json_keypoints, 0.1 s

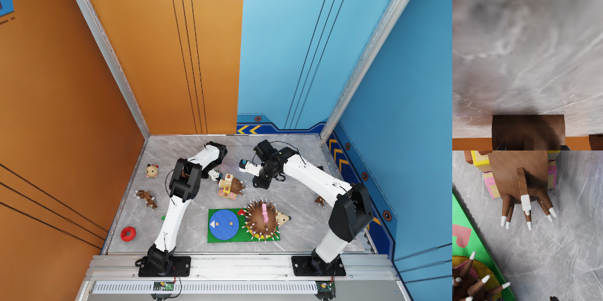R 302 -77 153, 15 26 -95, 90 -44 2, 30. L 430 226 33, 7 64 -76, -99 12 2, 37. Camera -124 56 884, 65 0 -76, 0 -100 -1
{"right": {"points": [284.6, -108.7, 267.4, 279.6, -66.3, 152.5, 324.7, -88.1, 153.4]}, "left": {"points": [422.2, 149.1, 124.6, 401.7, 230.0, 33.8, 458.5, 222.9, 32.7]}}

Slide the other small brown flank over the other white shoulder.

{"right": {"points": [284.7, -108.6, 267.5, 279.6, -66.1, 152.6, 324.8, -87.9, 153.5]}, "left": {"points": [423.1, 150.4, 132.1, 405.1, 230.6, 40.2, 461.1, 223.4, 40.3]}}
